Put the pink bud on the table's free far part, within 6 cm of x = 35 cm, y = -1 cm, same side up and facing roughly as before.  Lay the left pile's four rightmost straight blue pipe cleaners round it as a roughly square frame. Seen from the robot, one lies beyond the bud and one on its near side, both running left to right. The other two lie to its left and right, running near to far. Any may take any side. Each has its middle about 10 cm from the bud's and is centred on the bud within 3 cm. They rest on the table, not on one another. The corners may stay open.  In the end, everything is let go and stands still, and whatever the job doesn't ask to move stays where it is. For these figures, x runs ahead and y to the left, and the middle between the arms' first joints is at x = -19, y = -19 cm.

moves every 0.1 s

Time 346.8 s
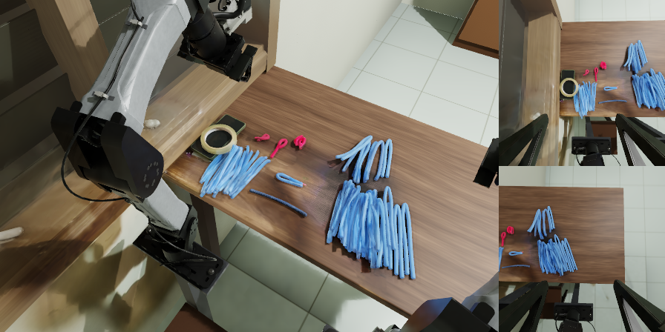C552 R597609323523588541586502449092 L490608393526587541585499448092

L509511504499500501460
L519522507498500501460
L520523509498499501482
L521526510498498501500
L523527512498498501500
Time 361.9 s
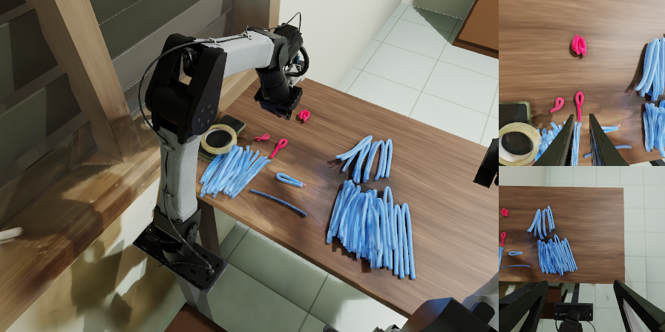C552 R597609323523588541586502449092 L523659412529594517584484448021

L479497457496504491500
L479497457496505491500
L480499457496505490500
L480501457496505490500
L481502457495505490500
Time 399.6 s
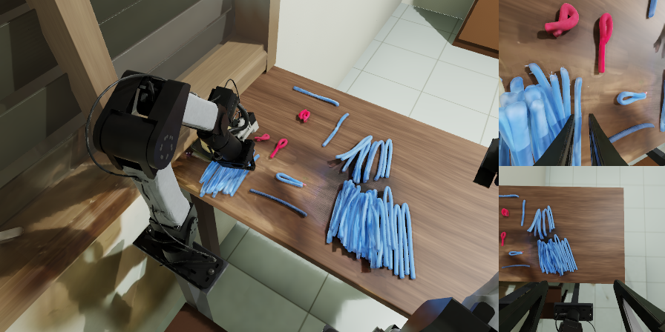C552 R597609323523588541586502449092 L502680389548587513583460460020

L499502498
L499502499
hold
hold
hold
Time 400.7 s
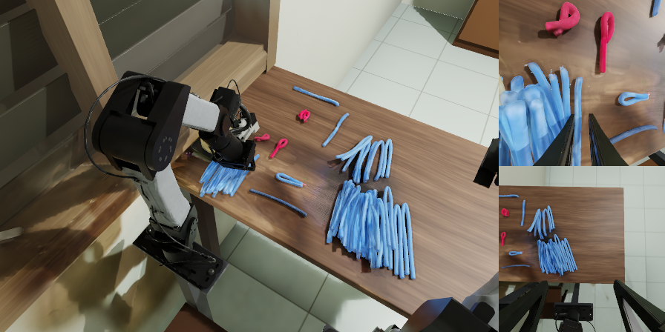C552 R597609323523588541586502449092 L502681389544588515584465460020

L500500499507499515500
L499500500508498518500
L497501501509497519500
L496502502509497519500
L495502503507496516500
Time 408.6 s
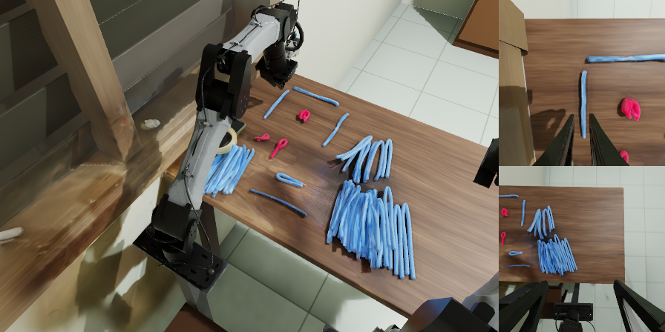C552 R597609323523588541586502449092 L522668454517596523585497448021

L489462461500498493500
L487466458500497491500
L490477467499497493500
L488488465497496493500
L487496461496496493500
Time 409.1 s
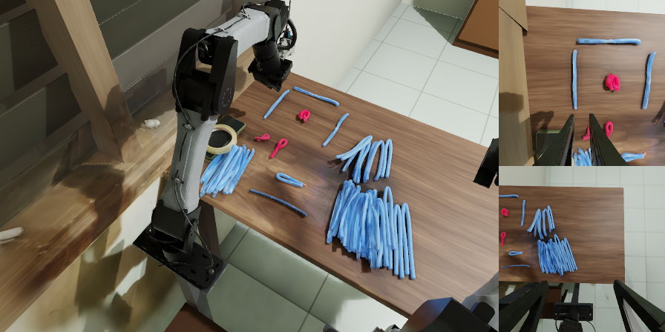C552 R597609323523588541586502449092 L519659443524594523586491449021

L485496454495496492500
L489490465498497493500
L489489465498497492500
L488492461498497492500
L485495454496497492500
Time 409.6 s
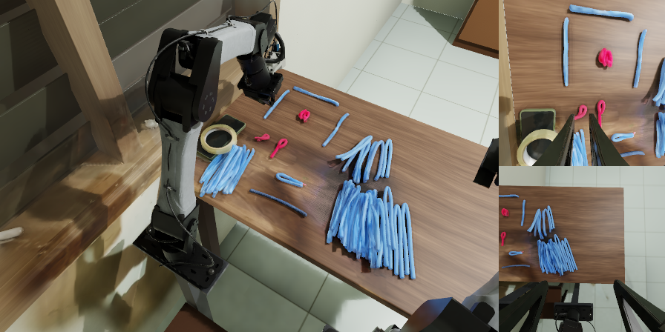C552 R597609323523588541586502449092 L513660426530594518586482452021

L489494464497497493500
L490495465498497493500
L489499461497497492500
L486500453496496492500
L490498464497497493500
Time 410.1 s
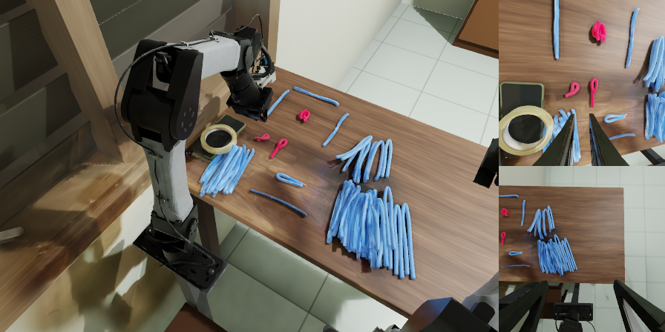C552 R597609323523588541586502449092 L509659411537592515585474455021

L491505467497497493500
L491515467497497492500
L489520464495497493500
L491516467496497493500
L495514478498498494500
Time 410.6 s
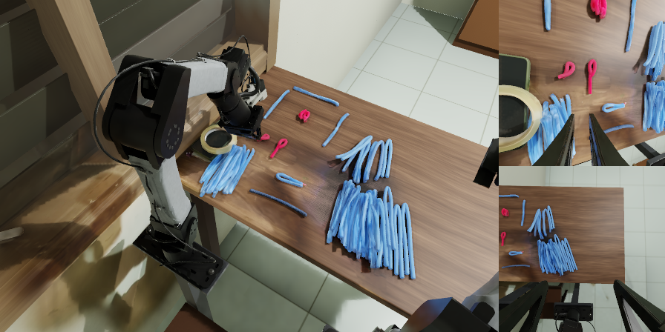C552 R597609323523588541586502449092 L505665401543589514584466458021

L498514485498498496500
L498515489498498497500
L498515490498498498500
L497515490497498498500
L497514490497499498500
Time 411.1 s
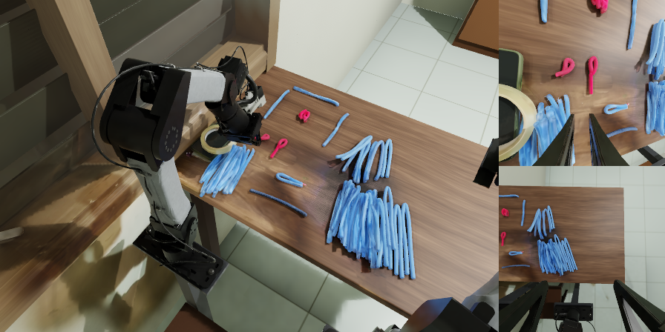C552 R597609323523588541586502449092 L505668400545588515583464458021

L497515490496499498500
L497517489496499499500
L497516489496499499500
L497513490496499499500
L497510491497499499500
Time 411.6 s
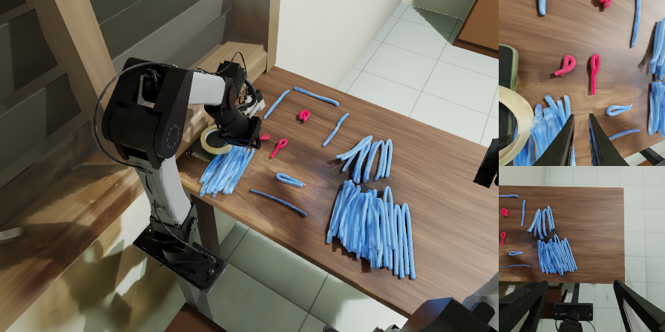C552 R597609323523588541586502449092 L505671399546588514583463458021

L498509491497499499500
L498508490497499500500
L497508490497499500500
L497508490497499500500
L498505493
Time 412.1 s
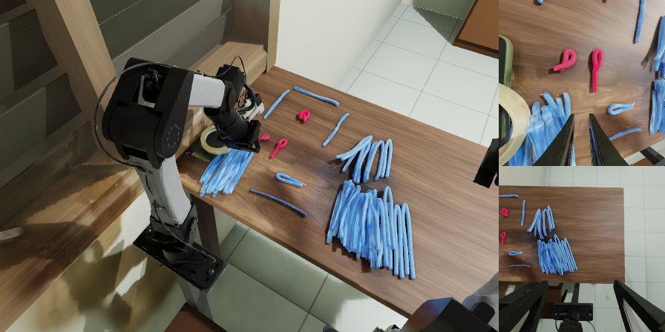C552 R597609323523588541586502449092 L505673398546588512583462459021

L499501497
hold
hold
hold
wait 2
L499504504501498500500
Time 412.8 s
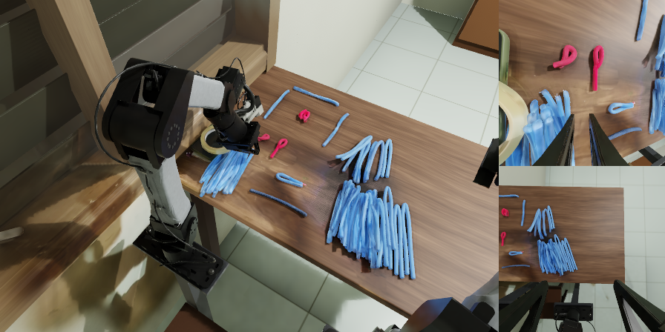C552 R597609323523588541586502449092 L505673397546588512583462460021

L498508507501496500500
L497512507499496500500
L496514505498496501500
L497516501497497501500
L498516498497499502500
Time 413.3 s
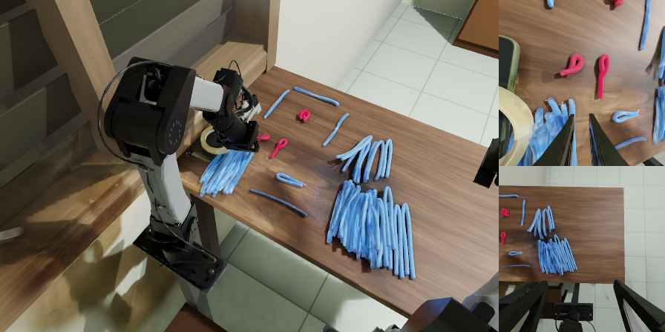C552 R597609323523588541586502449092 L504676400547587517584461463021

L498516498497499502500
L498514498497500502500
L498514497497500502500
L498514498
L498512498
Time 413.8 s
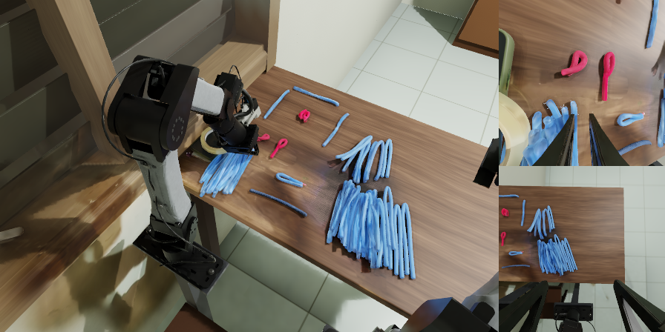C552 R597609323523588541586502449092 L504678400547587516584461463021

L498510498
L498508498
L498507498
L498507498
L498507499
L498506499
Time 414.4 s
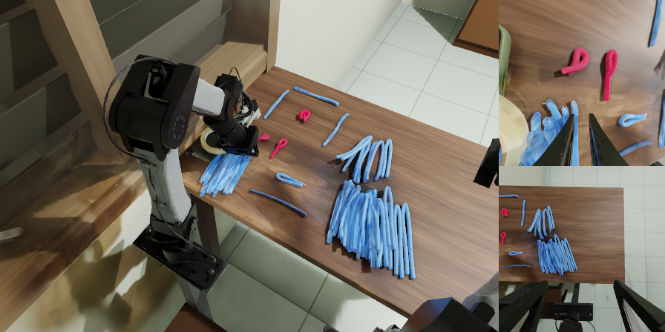C552 R597609323523588541586502449092 L504679400547587515585461464021

L499505499
L499505499
L499505499
L499503499
L499503499
L499503499
L499503499
L499503499
L499503499
L499503499
L499503499
L499503499
L499503499
L500502499502500506500
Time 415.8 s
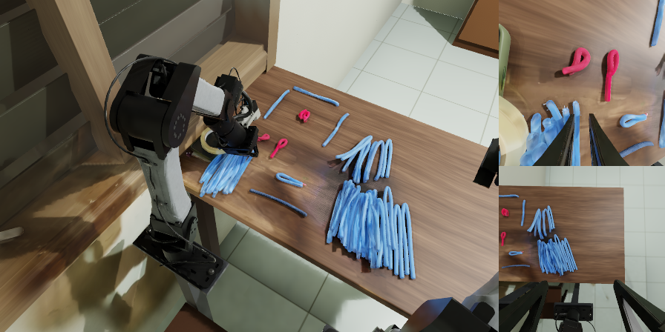C552 R597609323523588541586502449092 L504680400547587515585461464021

L500501498504500511500
L500501499507499517500
L501500499509499520500
L500501499510499522500
L499502499510499521500
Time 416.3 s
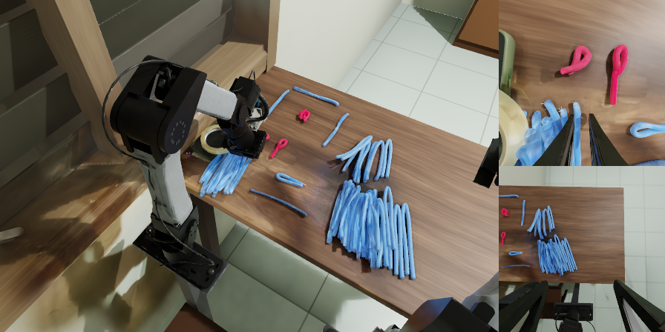C552 R597609323523588541586502449092 L505682400527593524590484460021

L499502499508499517500
L499503499506498513500
L499503500503498508500
L499502500501498505500
L499502499500499503480
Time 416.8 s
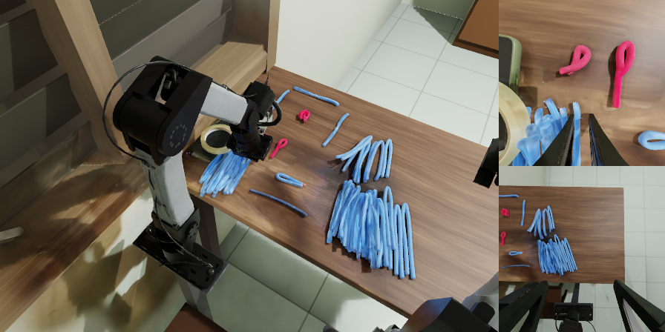C552 R597609323523588541586502449092 L504683400515594530592498460013

L499502499500500502480
L502502497499500501495
L502502497
L502502497
L503502497
L503495497
L503488497
L505481498499504500497
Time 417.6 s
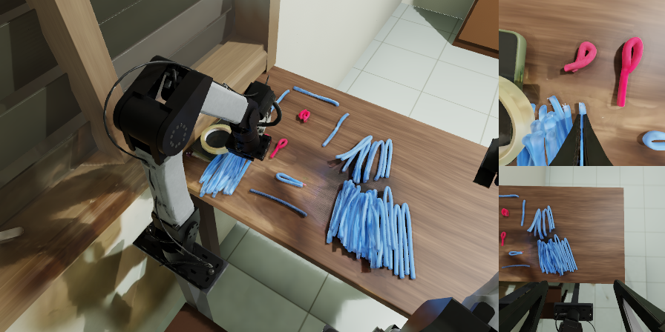C552 R597609323523588541586502449092 L503683399512595528592500461004

L507476502501506499497
L510469506504513497497
L513462510506520495497
L517456512506526494497
L518453514507528494497
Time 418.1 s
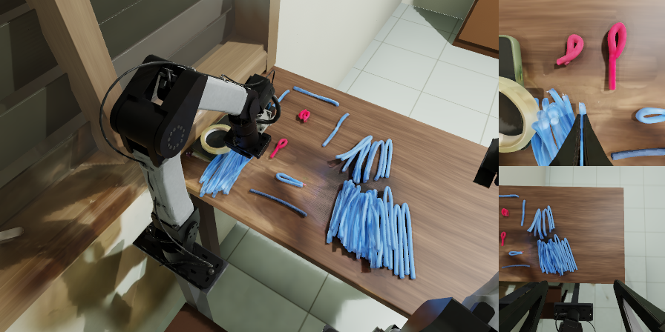C552 R597609323523588541586502449092 L503678397513597521584500446004

L523453514507529493497
L526453514507530493497
L531456515507530493497
L534462515506530494497
L536472513504529495497
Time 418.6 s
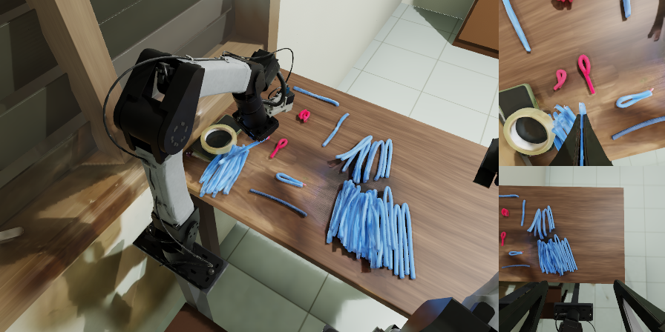C552 R597609323523588541586502449092 L509667400522596516563498422004

L538477512503530495497
L541479511504530495497
L542480510504531494497
L542482509504531494497
L542483509503531494497
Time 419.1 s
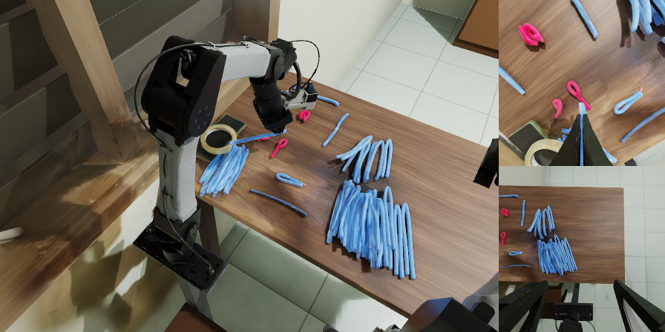C552 R597609323523588541586502449092 L519666404527596507537496407004

L542485509503531494497
L542487509504530494497
L540490507504530493497
L538492506503530493497
L534495505503531494497
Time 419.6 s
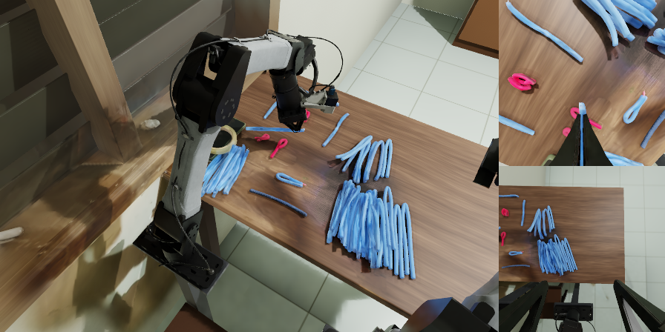C552 R597609323523588541586502449092 L530668408528596496504494400004

L532497505503531493497
L527499502503531493497
L524500501503531493497
L520500500503531493497
L519500499503531493497
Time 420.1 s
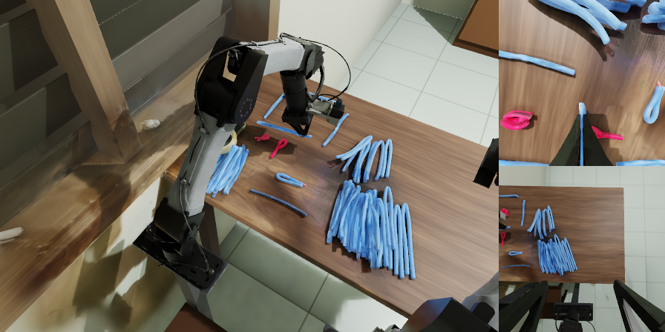C552 R597609323523588541586502449092 L534675409525595483467492406004

L517498499503525493497
L516497499503520492497
L515497499503513493497
L514497499502509493497
L513496498501506494497
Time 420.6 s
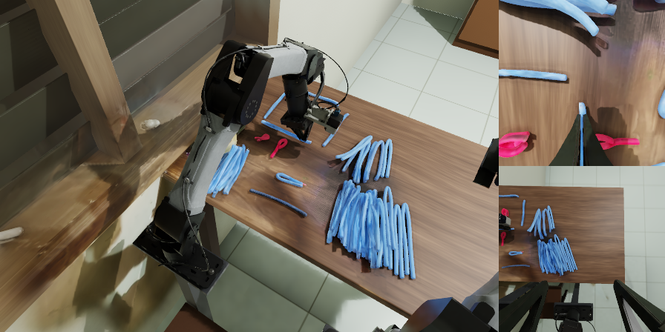C552 R597609323523588541586502449092 L535680409523595479451493413004

L513497498501504494497
L512498498501503495497
L511499496500503495497
L509501494500503496497
L509503493499503496497
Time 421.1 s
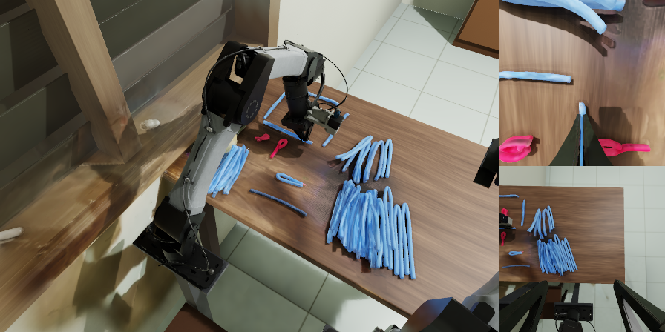C552 R597609323523588541586502449092 L536682411525595481451496413005

L508502493499503497497
L509500493499503497497
L509498493499503496524
L509497494499503496524
L508497494499503497516
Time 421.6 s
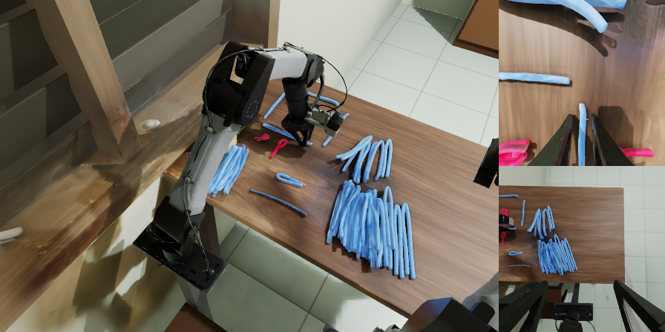C552 R597609323523588541586502449092 L536683410525595480451495413027

L508497494500503497500
L508497494500503497500
L507497494500503497500
L506497494499502498500
L505497494
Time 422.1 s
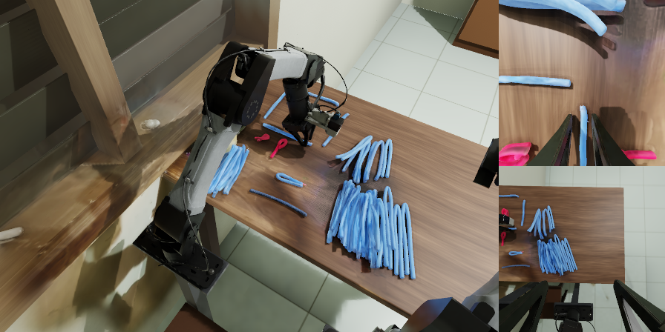C552 R597609323523588541586502449092 L537683410526594480449496414027

L504497495
L502497497
L500498500
L499498501
L499498502
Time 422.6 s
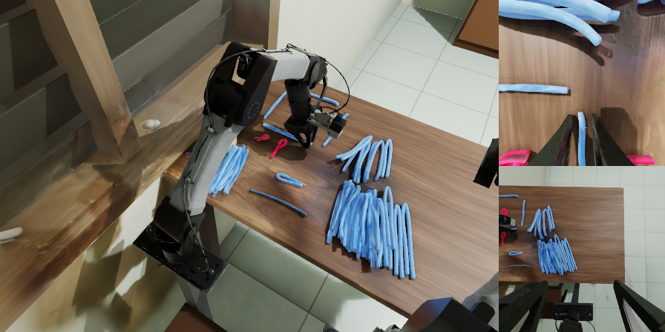C552 R597609323523588541586502449092 L538683409527594479448496415027

L498498502
L499498502
L499498502
L499498502
L499498502
L500498502
L500498502
L500489502
L501480502
L502459503
L505440508504500498500
L507430510506500496500
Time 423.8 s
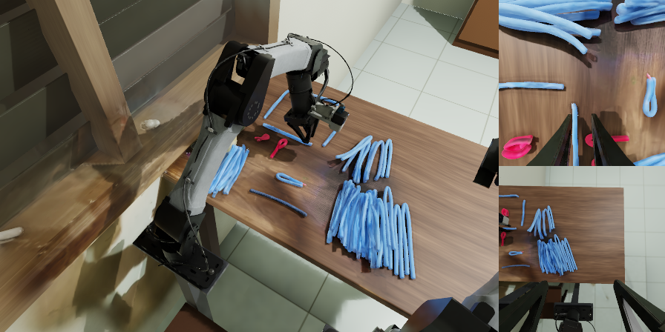C552 R597609323523588541586502449092 L537673407524594474448490415027

L507427510507500495500
L506447509507500496500
L506468509506500496500
L502485505504500498500
L501490503503500498500
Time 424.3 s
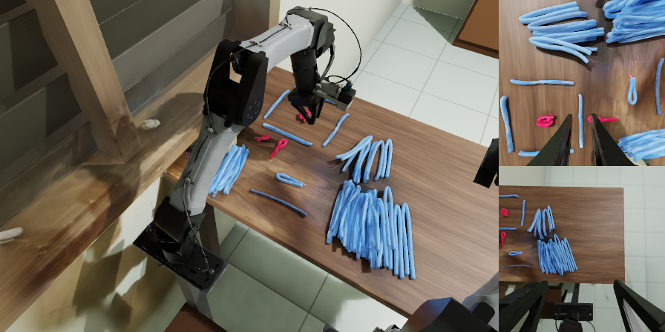C552 R597609323523588541586502449092 L538659408526594478448494415027

L502491503503500499500
L501491503
L501491504503500499500
L500493503
L500496501
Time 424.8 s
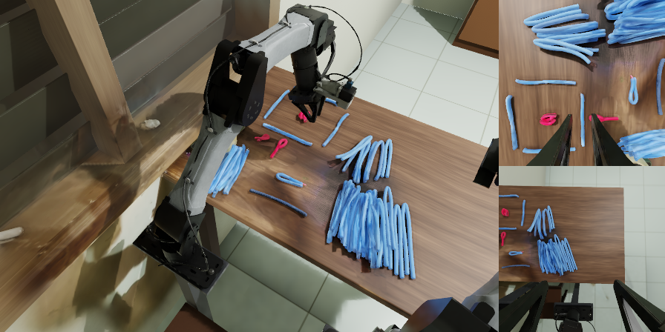C552 R597609323523588541586502449092 L539658409527594479448496415027

L500496501
L499497501
L499497501
L499498500
hold
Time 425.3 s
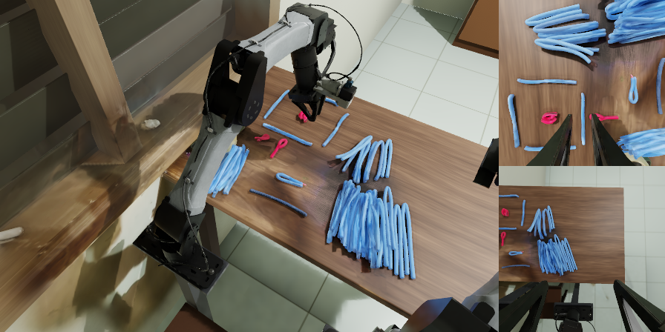C552 R597609323523588541586502449092 L539657409527594480448497415027

hold
hold
hold
hold
hold
